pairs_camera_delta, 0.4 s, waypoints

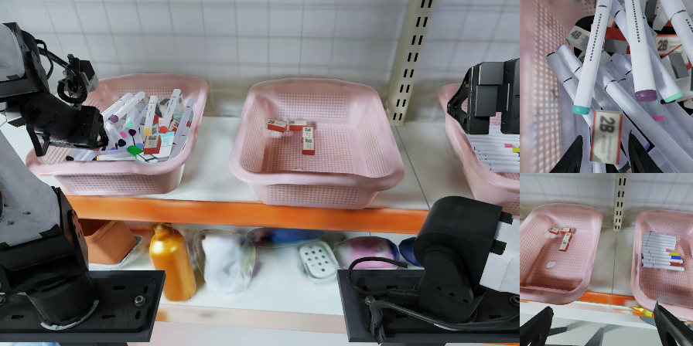R 262 -74 392, -1 -11 99, 100 -1 1, 92. L -306 -60 654, 9 21 97, 99 9 -11, 40. Camera 425, -2 -78 -62

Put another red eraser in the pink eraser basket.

R: position x=+0 y=+0 z=+0 rotation rx=+0.0 ry=+0.0 rz=+0.1 | L: position x=+0 y=-2 z=+0 rotation rx=+0.1 ry=+0.0 rz=+0.0 grip=-23
